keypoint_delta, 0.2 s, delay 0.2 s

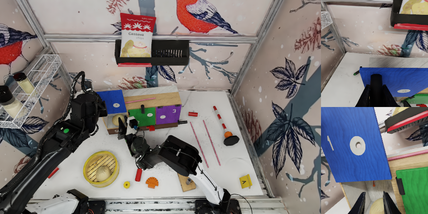R -181 692 483, -44 -26 86, 81 29 51, 25. L -264 533 471, -14 35 93, 99 1 15, 17. Camera 883, 1 77 63, 100 -2 0

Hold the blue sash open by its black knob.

R484512526497501495488496493 L500500500483500497517500503
